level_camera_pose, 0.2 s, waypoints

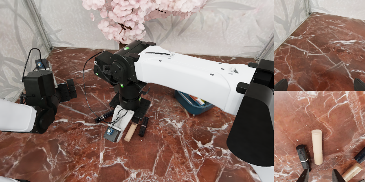R -13 457 291, -1 100 3, -90 -3 43, 32. L -291 449 427, -28 41 87, 95 1 30, 96. Camera 541, 1 74 67, 100 -2 0
R497614323499600503410497543032 L427612357472541587595501530096

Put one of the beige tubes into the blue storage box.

R497619322501600500408501539033
